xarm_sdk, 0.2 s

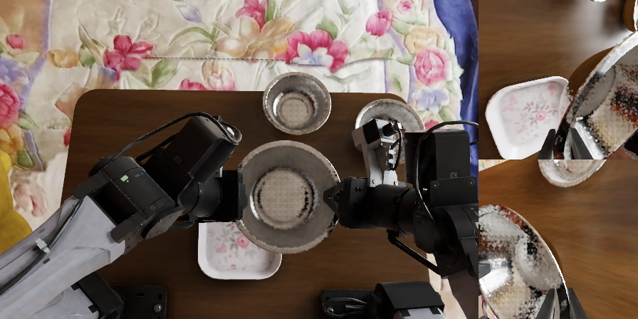R 174 -136 121, 29 47 -83, 7 -88 -47, 13. L 165 13 118, 10 -48 -87, -3 -88 47, 15. Camera 55 4 719, 28 1 -96, 2 -100 -1
right.set_servo_cartesian([174.2, -135.8, 121.4, -150.4, -16.8, -4.5])
right.set_gripper_position(116)
left.set_servo_cartesian([164.7, 12.9, 117.5, 151.5, -5.7, 0.9])
left.set_gripper_position(138)

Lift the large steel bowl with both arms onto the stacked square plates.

right.set_servo_cartesian([148.5, -105.6, 110.7, -149.4, -12.5, -8.2])
right.set_gripper_position(0)
left.set_servo_cartesian([147.2, 41.5, 109.8, 150.6, -5.2, 3.0])
left.set_gripper_position(0)
